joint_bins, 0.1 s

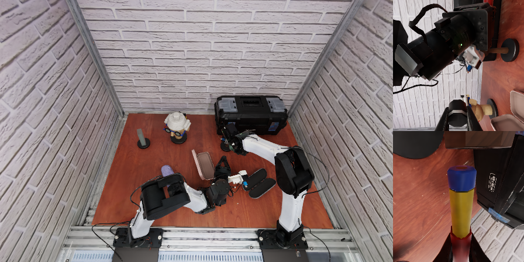R joints 28 114 82 -41 44 -45, 434 -210 102, 51 -52 -69, 70 -21 68, 19. L joints -69 114 49 66 -59 91, 293 -61 176, 98 -18 0, 0 0 -100, 20. Camera -116 73 900, 62 -1 -78, 1 -100 2

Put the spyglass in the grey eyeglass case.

128 128 128 128 128 128 46 128 128 128 128 128 128 14
